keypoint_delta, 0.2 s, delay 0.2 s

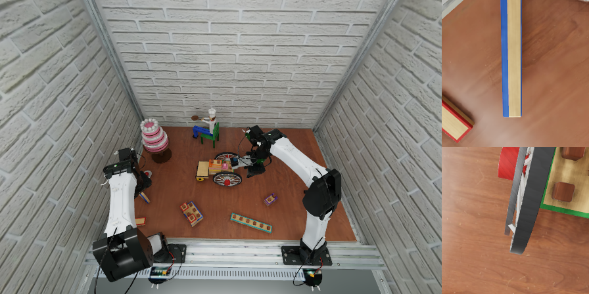R 135 734 431, -29 96 -4, -17 -1 99, 44. L -338 729 334, -20 97 16, 64 1 76, 40. Camera 889, 1 79 62, 100 -1 0

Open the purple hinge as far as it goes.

R540515466544511506512503510 L500500500497500497503500504
